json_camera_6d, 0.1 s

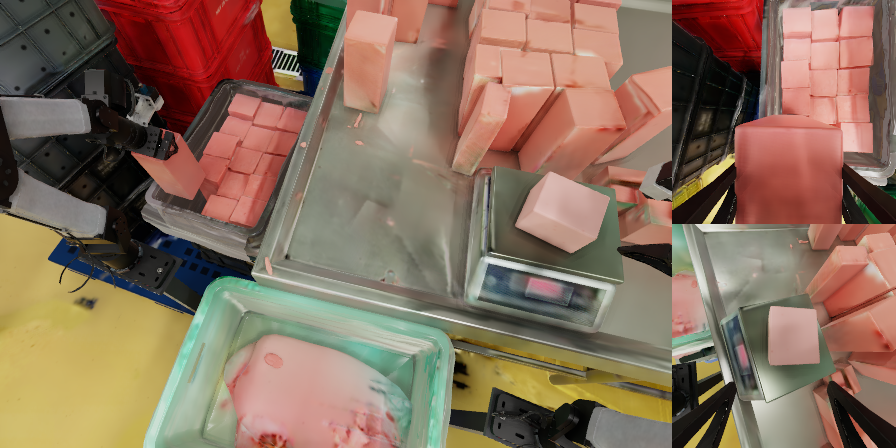R 426 -2 506, -38 -3 92, 52 -83 19, 94. L -433 -193 885, 7 -1 100, 96 27 -7, 85. Camera 705, 0 -43 -90
{"right": {"position": [0.426, -0.002, 0.506], "rotation": [-0.760, -0.556, -0.337, 0.524, -0.831, 0.189], "gripper": 0.094}, "left": {"position": [-0.433, -0.193, 0.885], "rotation": [0.267, -0.963, -0.031, 0.961, 0.269, -0.066], "gripper": 0.085}}

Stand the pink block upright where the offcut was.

{"right": {"position": [0.426, -0.002, 0.506], "rotation": [-0.760, -0.556, -0.338, 0.523, -0.831, 0.189], "gripper": 0.095}, "left": {"position": [-0.412, -0.221, 0.821], "rotation": [0.282, -0.959, -0.014, 0.954, 0.282, -0.097], "gripper": 0.045}}
